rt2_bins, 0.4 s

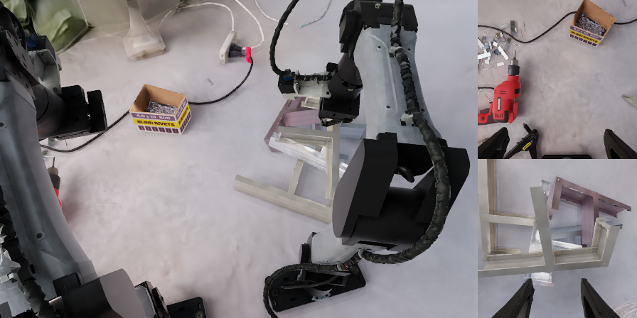R 269 -263 222, 27 -2 -96, 87 -42 25, 50. L 270 201 313, 47 -2 -88, -2 -100 1, 93. Camera -123 31 712, 55 -15 -82, -26 -96 0

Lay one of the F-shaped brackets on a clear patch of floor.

0 125 128 119 130 133 131 119 128 128 128 128 128 128 0
